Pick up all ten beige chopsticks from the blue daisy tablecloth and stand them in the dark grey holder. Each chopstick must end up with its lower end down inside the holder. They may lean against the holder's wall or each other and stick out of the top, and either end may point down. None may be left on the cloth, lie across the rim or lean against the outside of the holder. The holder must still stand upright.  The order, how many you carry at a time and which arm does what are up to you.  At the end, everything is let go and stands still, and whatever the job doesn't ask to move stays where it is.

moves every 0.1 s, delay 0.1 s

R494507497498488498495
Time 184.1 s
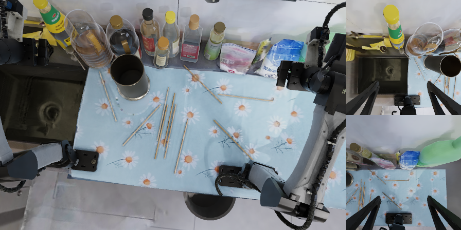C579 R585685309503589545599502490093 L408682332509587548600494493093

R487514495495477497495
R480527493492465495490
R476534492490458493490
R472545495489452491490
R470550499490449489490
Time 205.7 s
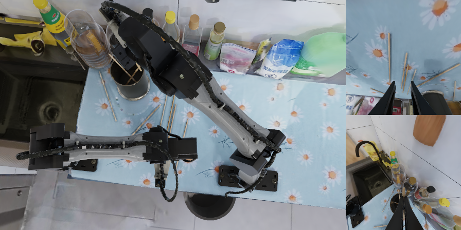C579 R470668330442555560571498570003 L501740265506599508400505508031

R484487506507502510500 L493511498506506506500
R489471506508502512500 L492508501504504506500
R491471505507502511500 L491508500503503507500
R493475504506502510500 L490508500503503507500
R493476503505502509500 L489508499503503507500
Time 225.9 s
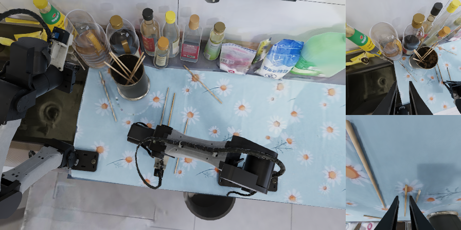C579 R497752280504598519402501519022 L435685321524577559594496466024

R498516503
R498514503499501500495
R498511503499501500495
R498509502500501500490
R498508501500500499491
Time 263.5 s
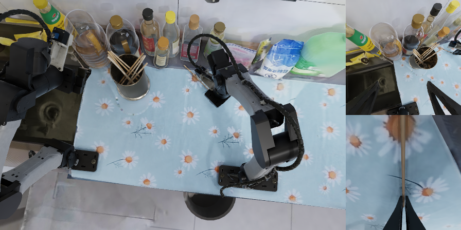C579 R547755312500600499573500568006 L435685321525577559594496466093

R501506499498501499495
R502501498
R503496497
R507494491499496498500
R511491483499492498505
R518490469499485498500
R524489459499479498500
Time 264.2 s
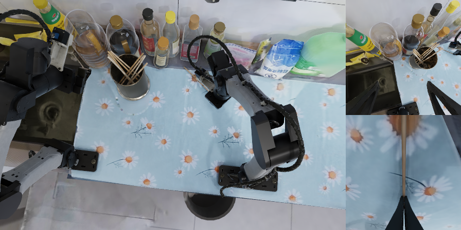C579 R548755309501600498571501571003 L435685321525577559594496466093

R525492460499476499500
R524495465500476499500
R518500474501479499500
R513502480501482499500
R507501492502488500500
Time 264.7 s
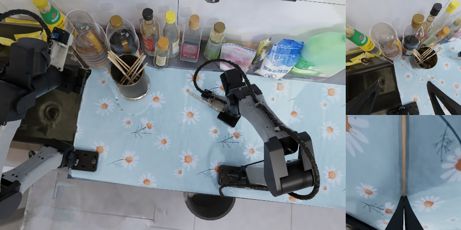C579 R557755295502600496553502585003 L435685321525577559594496466093

R504501498502492500500
R503499500501495500500
R503499500501497499500
R502499500
R503499500
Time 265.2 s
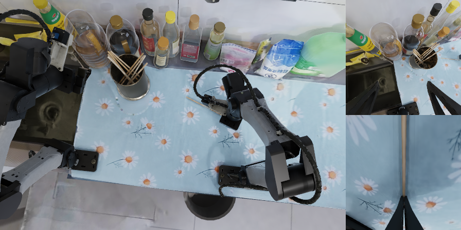C579 R557756294502600497547502588003 L435685321525577559594496466093

R503499500
R502499500
R502499500
R502499500
hold
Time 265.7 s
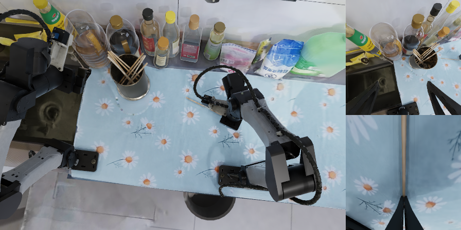C579 R558756294502600498545501589003 L435685321525577559594496466093

hold
hold
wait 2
R499499499500500501521
R499499499500500500521
R499499499500500500514
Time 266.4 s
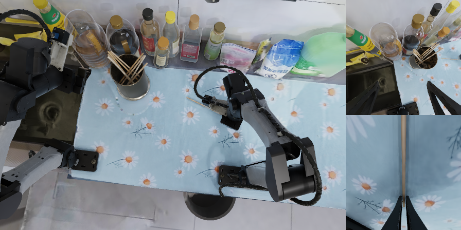C579 R558755294503600498545500589016 L435685321525577559594496466093

hold
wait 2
R500498499
R500497500
R500489500
R499481501
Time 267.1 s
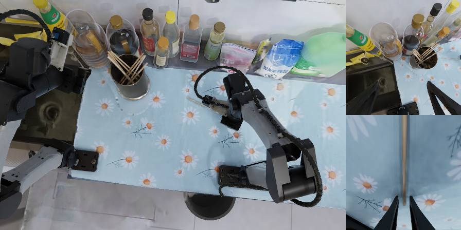C579 R559755294503600498545500589023 L435685321525577559594496466093

R498467498497502498500
R497457496494504495500
R485461505495505494500
R473469512496506493500
R460484519495505492500
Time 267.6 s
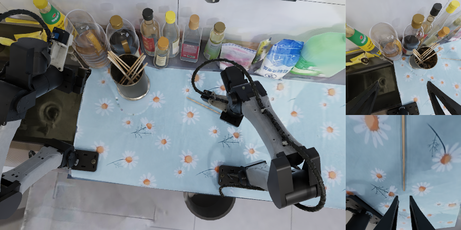C579 R555742295506600497546500589023 L435685321525577559594496466093

R453495524495505491500
R450503526495504491500
R450506527496504492500
R455508526497502494500
R459510524498501495500
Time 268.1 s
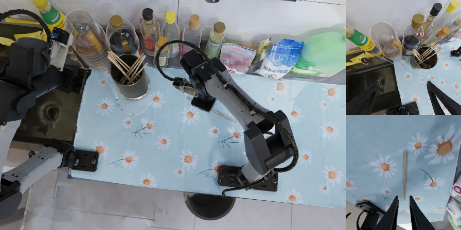C579 R534740306514599491545501589023 L435685321525577559594496466093

R476507514499501497500
R489504506499502497500
R498502501499502498500
R499501502
R498502503
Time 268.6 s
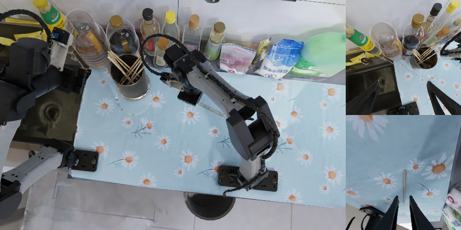C579 R527742310517598490545501589023 L435685321525577559594496466093

R498502503
R498502503
R499503501
hold
hold
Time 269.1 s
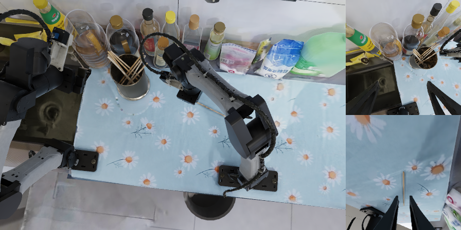C579 R526742311517598490546501589023 L435685321525577559594496466093

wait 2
R499511500
R498522500
R498530500
R499533499
R499526501
R498519502
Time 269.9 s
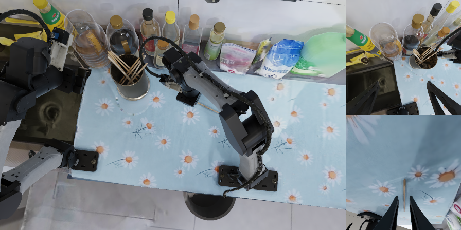C579 R526750310518598488546502589023 L435685321525577559594496466093

R499514502
R500513500
R501514499
R501515498
R501512498500500500495
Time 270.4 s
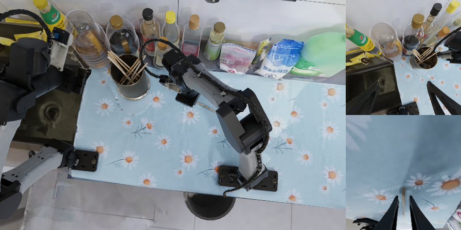C579 R525754311517598490546501589023 L435685321525577559594496466093

R502509498500500500495
R502507498500500500490
R501508497499500500490
R501508497499500500492
R502508497499500500494
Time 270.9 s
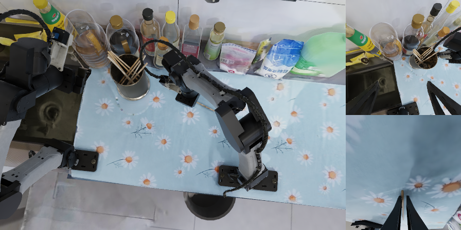C579 R525755311518598491546500589010 L435685321525577559594496466093

R502501496499500500495
R502494495499500500495
R503474491498502503500
R503454487498505507500
R496429493503507514500
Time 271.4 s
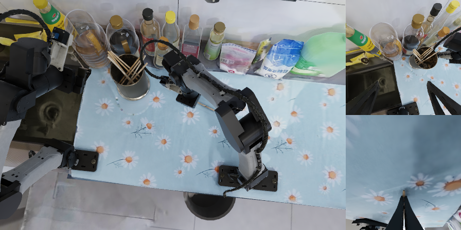C579 R526753310519598489546501589003 L435685321525577559594496466093

R489411500508509520505
R481404506512510524500
R477407507513510526500
R470411508514509527500
R465413510515509528500
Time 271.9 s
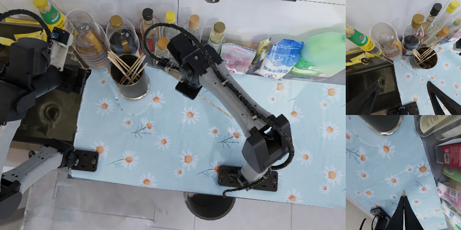C579 R520721313494600503554501584003 L435685321525577559594496466093

R459412514517508529500
R455410515519508530500
R450410515521506530500
R447409517523505531500
R443410521524505531500
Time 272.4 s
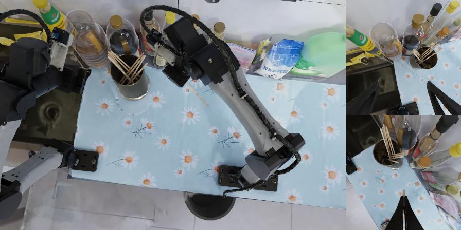C579 R504691318465590527561500579003 L435685321525577559594496466093

R439412525524504531500
R435424528523503530500
R434434530523503529500
R438450529521502526500
R441455529521502526500
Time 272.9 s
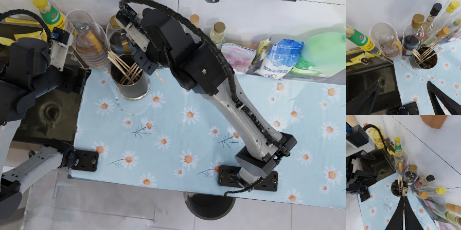C579 R480667325440565546562501579003 L435685321525577559594496466093

R455479522516501520500
R467502516511500513500
R481505510507500509500
R490486507508501509500
R494466506510501512500
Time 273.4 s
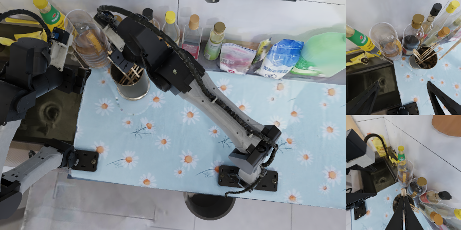C579 R466675329435557550561501579003 L435685321525577559594496466093

R496465505509501511500
R498469503508500510500
R499470503508500509500
R499473502507500508500
R500478501505500506500
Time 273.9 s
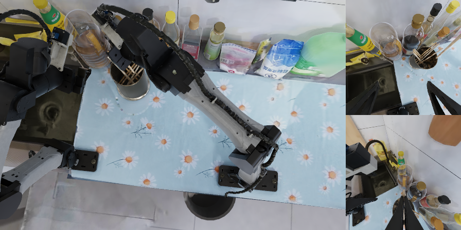C579 R464671331432552552561501579003 L435685321525577559594496466093

R500486501504500504500
R500494501
hold
R500503501
R500504501
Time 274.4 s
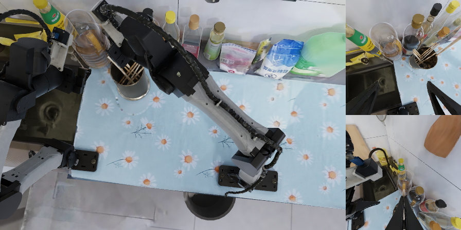C579 R464665331429545555561500579003 L435685321525577559594496466093

R501504501
R500504501
R500503500
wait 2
R500502500
hold
R498505503502500503500
R495508505505500506500
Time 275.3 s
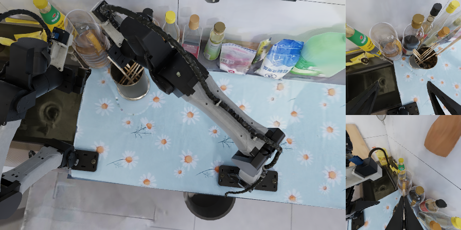C579 R464666331430545554561500579003 L435685321525577559594496466093

R496526505505500506500
R495533503506500507500
R498541502505500506500
R498544502505500506500
R499538502504500505500
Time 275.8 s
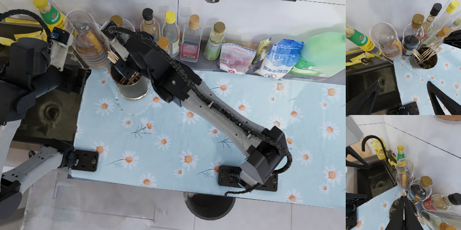C579 R464689331431548554561500579003 L435685321525577559594496466093

R499533501504500504500
R498519501503500504500
R498512501503500503500
R498503501502500503515
R499501501501500502515
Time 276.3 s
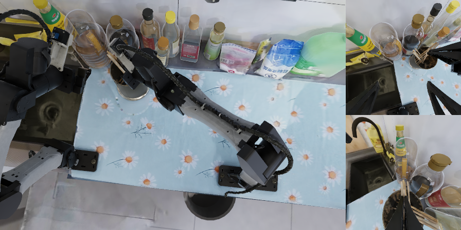C579 R465705330431550553561500579005 L435685321525577559594496466093

R501500500500500500510
R502500498499500499500
R506488494498500497500
R510476491496500496500
R518465485496500495506
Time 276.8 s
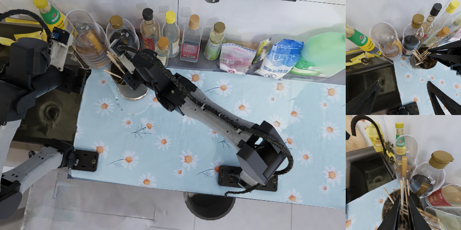C579 R466707329432552552561501579017 L435685321525577559594496466093

R523456481497500496506
R531462474496500495500
R535472472494500493500
R535482471493500491540
R534486472493499491540
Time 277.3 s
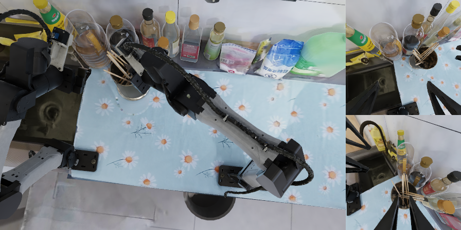C579 R476692321434556550561501579032 L435685321525577559594496466093

R528485478495500494540
R523483483498500497532
R513486490499500498522
R507490495500499499507
R503494499
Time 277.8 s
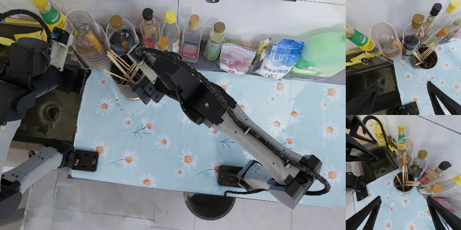C579 R484687313437562548561501579092 L435685321525577559594496466093

R502496500
R501495500
R501494500
R501494500
R500495500
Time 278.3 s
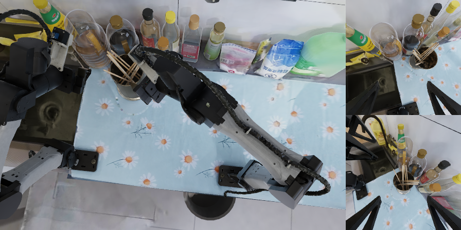C579 R485686313438562548561500579092 L435685321525577559594496466093

R500497500
hold
hold
hold
hold
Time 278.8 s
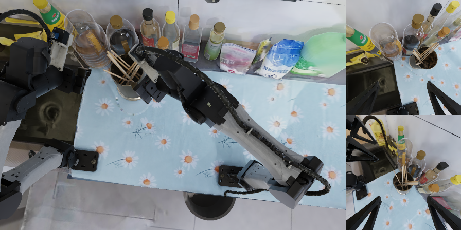C579 R485685314438562548561500579092 L435685321525577559594496466093

hold
hold
hold
hold
hold
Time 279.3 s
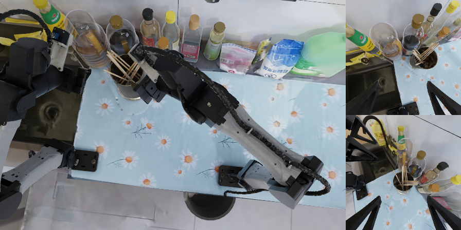C579 R485685314438562548561500579092 L435685321525577559594496466093

hold
hold
hold
hold
hold
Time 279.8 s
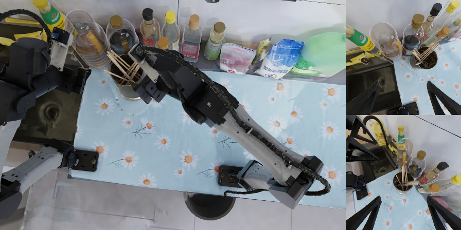C579 R485685314438562548561500579092 L435685321525577559594496466093

done
